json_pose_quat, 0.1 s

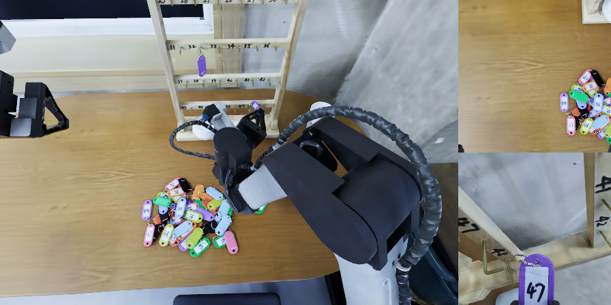R 453 -82 127, 89 -45 0, -16 -32 93, 21. L 269 273 310, 46 0 -89, 0 -100 0, 93. Camera 55 3 548, 56 -2 -83, -2 -100 1
{"right": {"position": [0.453, -0.082, 0.127], "rotation": [0.524, 0.660, 0.257, 0.473], "gripper": 0.021}, "left": {"position": [0.269, 0.273, 0.310], "rotation": [0.002, 0.971, 0.001, 0.237], "gripper": 0.093}}

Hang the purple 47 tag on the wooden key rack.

{"right": {"position": [0.454, -0.081, 0.124], "rotation": [0.524, 0.660, 0.257, 0.472], "gripper": 0.016}}
